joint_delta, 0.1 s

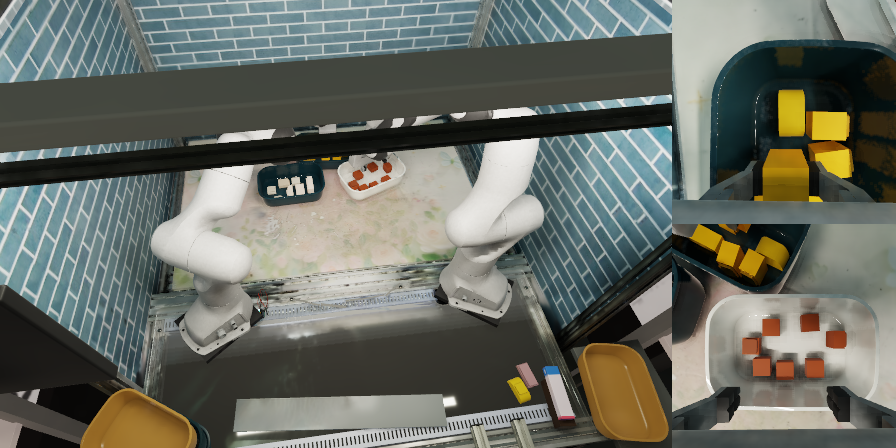R joints -45 15 16 -138 -7 152 53, 450 -158 125, -1 1 -100, 37 -93 -1, 76. L joints 25 58 -2 -70 2 127 109, 649 -10 66, -2 1 -100, -100 9 2, 31. Camera -571 113 1191, 59 -8 -81, -13 -99 0

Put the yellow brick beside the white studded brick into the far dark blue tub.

R500500500500500500500501 L497531502518503522498495
